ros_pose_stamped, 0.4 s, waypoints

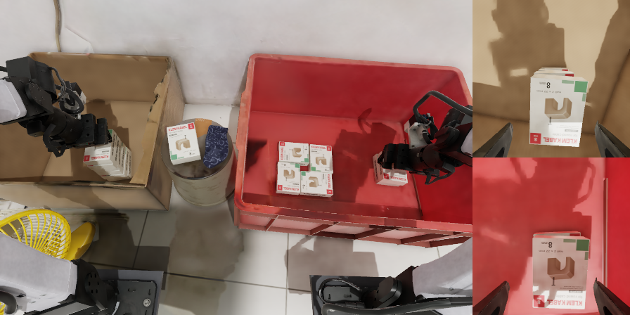R 343 -429 90, 32 -4 -95, -14 -99 -1, 84. L 342 373 178, 25 4 -97, 19 -98 1, 83. Camera 46 6 730, 43 1 -90, 3 -100 0
right_pose: {position: {x: 0.3428, y: -0.4295, z: 0.0899}, orientation: {x: 0.985, y: -0.068, z: 0.161, w: 0.008}}
right_gripper: {position: 0.0839}
left_pose: {position: {x: 0.3415, y: 0.3730, z: 0.1777}, orientation: {x: -0.987, y: -0.097, z: -0.126, w: 0.008}}
left_gripper: {position: 0.0833}

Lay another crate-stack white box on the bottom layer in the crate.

right_pose: {position: {x: 0.3423, y: -0.4368, z: 0.0685}, orientation: {x: 0.983, y: -0.080, z: 0.165, w: 0.012}}
right_gripper: {position: 0.0842}
left_pose: {position: {x: 0.3415, y: 0.3729, z: 0.1778}, orientation: {x: -0.987, y: -0.097, z: -0.126, w: 0.007}}
left_gripper: {position: 0.0838}
